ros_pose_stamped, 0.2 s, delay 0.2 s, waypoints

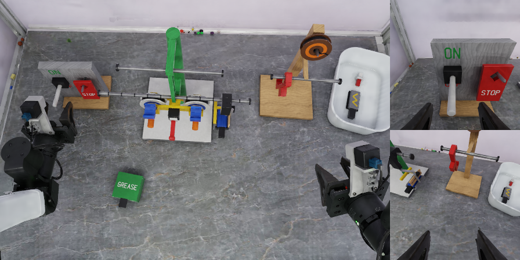R 284 -267 216, 82 22 -53, 26 -97 0, 50. L 440 356 118, 98 1 -18, 2 -100 1, 56. Camera 142 2 817, 33 1 -94, 3 -100 0
right_pose: {position: {x: 0.2835, y: -0.2670, z: 0.2160}, orientation: {x: -0.868, y: -0.116, z: -0.478, w: 0.063}}
right_gripper: {position: 0.0502}
left_pose: {position: {x: 0.4398, y: 0.3564, z: 0.1180}, orientation: {x: -0.768, y: -0.008, z: -0.640, w: 0.002}}
left_gripper: {position: 0.0563}

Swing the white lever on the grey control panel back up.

right_pose: {position: {x: 0.2832, y: -0.2671, z: 0.2155}, orientation: {x: -0.870, y: -0.115, z: -0.476, w: 0.065}}
right_gripper: {position: 0.0495}
left_pose: {position: {x: 0.4437, y: 0.3585, z: 0.1260}, orientation: {x: -0.763, y: -0.009, z: -0.647, w: 0.004}}
left_gripper: {position: 0.0558}
